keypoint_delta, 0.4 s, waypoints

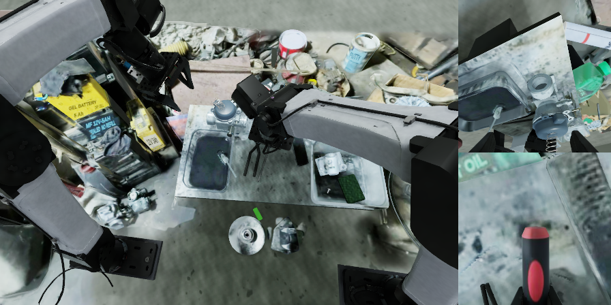R 80 548 273, 12 94 31, 94 0 -35, 19. L -143 432 333, 37 93 -7, 46 -12 88, 65. Camera 562, -7 92 39, 100 7 0

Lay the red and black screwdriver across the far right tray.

R512428503515501490482501506 L500500500502500504497500496
